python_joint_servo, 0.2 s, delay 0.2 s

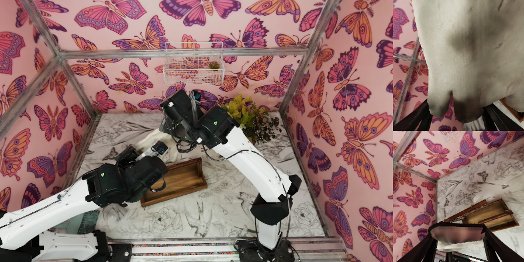R joints 55 106 134 -74 19 62, 306 17 392, 65 35 -67, -8 -84 -53, 67. L joints -63 70 74 -64 -62 3, 246 148 322, 89 18 -41, -25 -57 -78, 69. Camera -121 -51 885, 63 0 -77, -2 -100 -1
right.servo_j([0.953, 1.846, 2.347, -1.284, 0.325, 1.091])
right.gripper.move(0.067)
left.servo_j([-1.101, 1.225, 1.291, -1.109, -1.077, 0.060])
left.gripper.move(0.069)

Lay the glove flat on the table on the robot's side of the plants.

right.servo_j([0.947, 1.832, 2.322, -1.251, 0.323, 1.075])
right.gripper.move(0.026)
left.servo_j([-1.103, 1.223, 1.290, -1.109, -1.067, 0.072])
left.gripper.move(0.028)
